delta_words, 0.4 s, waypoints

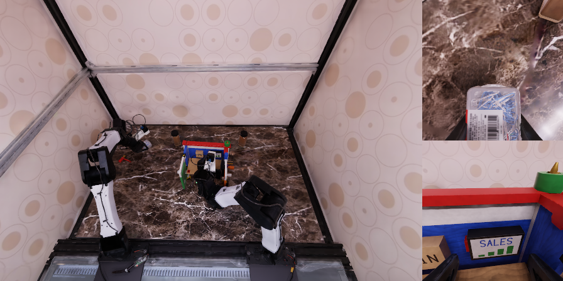R 3 730 494, 21 10 97, 98 0 -21, 78. L -411 837 662, 36 85 39, 74 0 -68, 49. Camera 885, -1 77 64, 100 1 0

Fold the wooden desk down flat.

R left 1 up 3 away 8 tipaway 0 open 1 L tipaway 0 close 44
